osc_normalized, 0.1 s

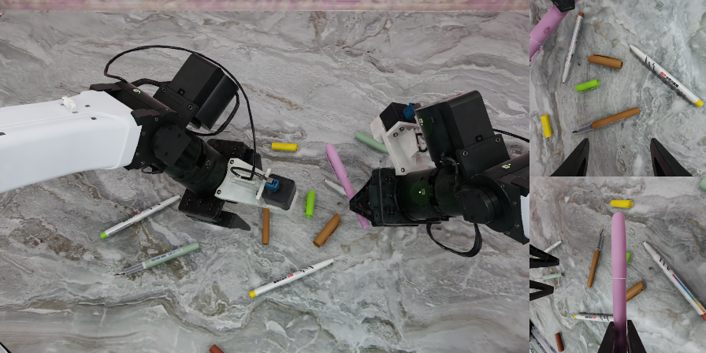R 253 -115 97, 33 56 -76, 27 -83 -49, 10. L 258 31 84, 4 -51 -86, -90 34 -25, 55. Camera -111 0 724, 54 2 -84, 2 -100 -1

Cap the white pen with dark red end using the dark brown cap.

[0.007, -0.034, -0.001, -0.035, -0.001, -0.108, 1.00, -0.040, 0.003, 0.002, 0.008, 0.010, 0.109, -0.19]
